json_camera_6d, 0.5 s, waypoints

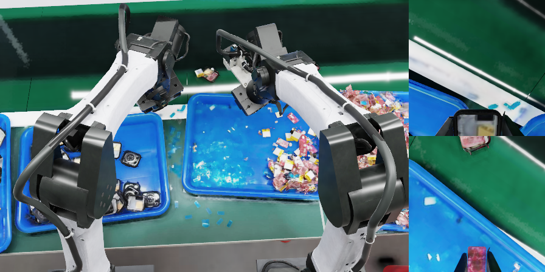R 97 -84 864, -20 11 97, 81 -54 22, 16. L -111 -83 855, -11 20 97, 85 -49 19, 43. Camera 828, -2 -38 -92
{"right": {"position": [0.097, -0.084, 0.864], "rotation": [-0.552, -0.834, -0.021, 0.810, -0.542, 0.224], "gripper": 0.016}, "left": {"position": [-0.111, -0.083, 0.855], "rotation": [-0.515, -0.849, 0.114, 0.850, -0.490, 0.194], "gripper": 0.043}}

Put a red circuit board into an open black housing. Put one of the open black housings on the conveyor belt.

{"right": {"position": [0.099, -0.084, 0.865], "rotation": [-0.550, -0.835, -0.018, 0.813, -0.540, 0.217], "gripper": 0.001}, "left": {"position": [-0.089, -0.133, 0.866], "rotation": [0.148, -0.977, 0.157, 0.989, 0.148, -0.012], "gripper": 0.033}}
